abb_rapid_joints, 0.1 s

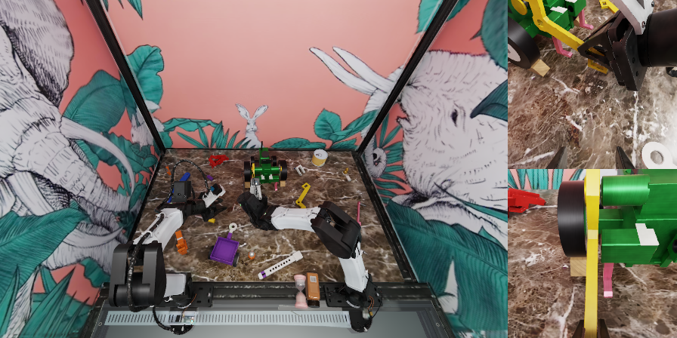R joints 56 120 75 6 44 32, 390 56 85, 88 6 -47, 5 -100 -3, 8. L joints 2 77 42 -19 47 47, 307 189 126, 41 -73 -55, -88 -48 -1, 35. Camera -118 71 880, 63 -2 -77, 0 -100 2
T_ROB_R: MoveAbsJ [55.8,120.4,75.0,5.8,44.4,31.9], vmax, fine, tool0;
T_ROB_R: g_MoveTo 7.9;
T_ROB_L: MoveAbsJ [1.8,76.8,41.6,-19.4,47.5,47.2], vmax, fine, tool0;
T_ROB_L: g_MoveTo 35.0;

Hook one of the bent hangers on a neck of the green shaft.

T_ROB_R: MoveAbsJ [55.7,120.8,74.8,3.7,43.5,32.2], vmax, fine, tool0;
T_ROB_R: g_MoveTo 0.0;
T_ROB_L: g_MoveTo 35.1;
